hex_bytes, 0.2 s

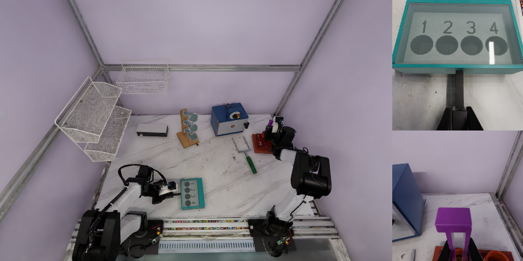R 442 737 622, 0 30 96, 100 0 0, 16. L -124 854 265, 68 73 6, 8 0 -100, 14. Camera 882, 1 78 63, 100 -1 0

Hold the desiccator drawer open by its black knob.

8C88017D28037F7802DC47B07FA7AB800800800E95
